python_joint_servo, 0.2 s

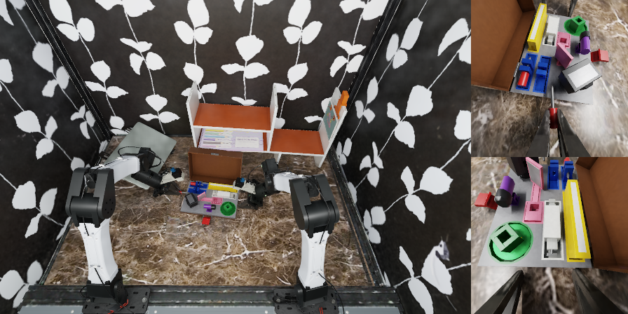R joints 13 117 68 -24 -43 -65, 370 -102 16, 7 72 -70, 100 -10 0, 70. L joints -3 121 84 -51 44 83, 386 165 42, -3 -70 -71, -100 -3 7, 12. Camera -131 -64 882, 65 -1 -76, 0 -100 2
right.servo_j([0.219, 2.043, 1.189, -0.413, -0.756, -1.140])
right.gripper.move(0.070)
left.servo_j([-0.057, 2.119, 1.459, -0.887, 0.767, 1.448])
left.gripper.move(0.012)

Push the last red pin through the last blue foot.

left.servo_j([-0.044, 2.189, 1.541, -0.939, 0.862, 1.544])
left.gripper.move(0.000)
